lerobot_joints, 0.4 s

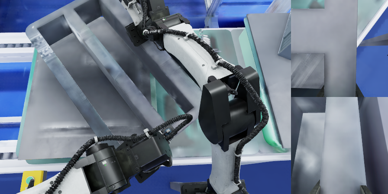R joints 21 124 105 -28 -9 -11, 535 4 140, 57 39 -72, 57 -82 1, 44. L joints -67 71 50 -45 -6 -11, 128 -22 121, 26 -33 -91, -81 -58 -2, 30. Camera 62 0 713, 36 -4 -93, -4 -100 2
{"right_j1.pos": 20.9, "right_j2.pos": 124.2, "right_j3.pos": 104.6, "right_j4.pos": -27.7, "right_j5.pos": -9.0, "right_j6.pos": -10.7, "right_grip.pos": 47, "left_j1.pos": -66.6, "left_j2.pos": 70.7, "left_j3.pos": 50.2, "left_j4.pos": -45.4, "left_j5.pos": -6.1, "left_j6.pos": -10.6, "left_grip.pos": 32}

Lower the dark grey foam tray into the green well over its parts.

{"right_j1.pos": 14.1, "right_j2.pos": 117.2, "right_j3.pos": 91.9, "right_j4.pos": -21.8, "right_j5.pos": -10.0, "right_j6.pos": -11.1, "right_grip.pos": 0, "left_j1.pos": -69.1, "left_j2.pos": 76.4, "left_j3.pos": 53.7, "left_j4.pos": -43.4, "left_j5.pos": -4.2, "left_j6.pos": -7.6, "left_grip.pos": 0}
